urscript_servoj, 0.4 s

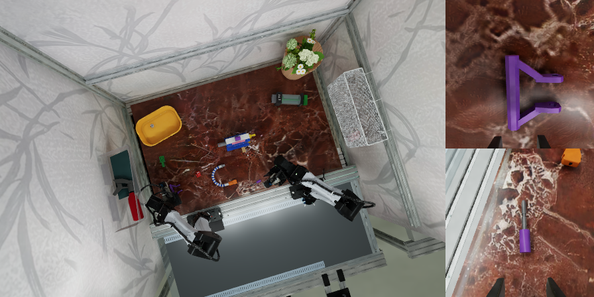R joints 37 70 27 -28 -35 -63, 120 -94 58, -13 63 -77, 97 26 5, 34. L joints 46 73 39 -48 10 37, 170 439 63, 22 -2 -97, 14 -99 5, 27. Camera 285 116 1378, 5 -1 -100, -27 -96 0
servoj([0.6465, 1.2173, 0.4796, -0.4816, -0.6130, -1.0925]) # right
rq_move(162) # right
servoj([0.7999, 1.2793, 0.6816, -0.8325, 0.1769, 0.6407]) # left
rq_move(182) # left

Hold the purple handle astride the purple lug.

rq_move(160) # right
servoj([0.7975, 1.2827, 0.6848, -0.7998, 0.1795, 0.6377]) # left
rq_move(179) # left
